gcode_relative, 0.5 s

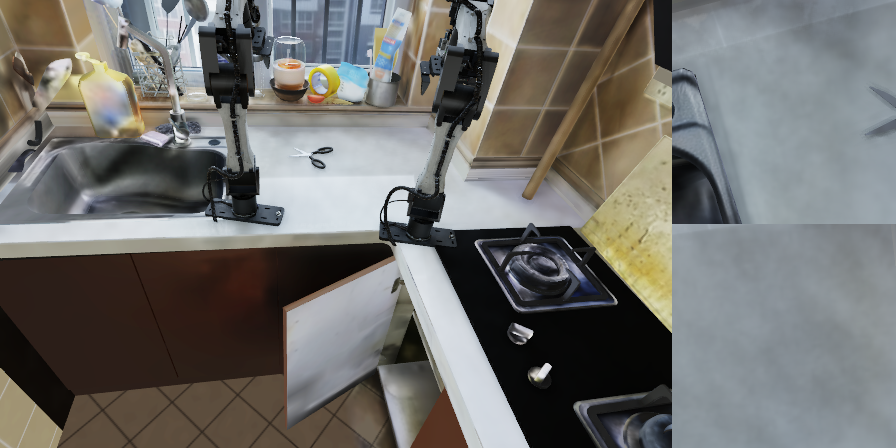R 295 -249 278, 37 4 -93, 13 -99 0, 94. L 277 276 301, 47 -1 -88, 1 -100 1, 94. Camera -760 -41 663, 76 3 -65, 11 -99 8

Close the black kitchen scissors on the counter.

T1 G91 G1 X58.1 Y169.6 Z-77.0 A-4.6 B10.8 C38.4 S94.0
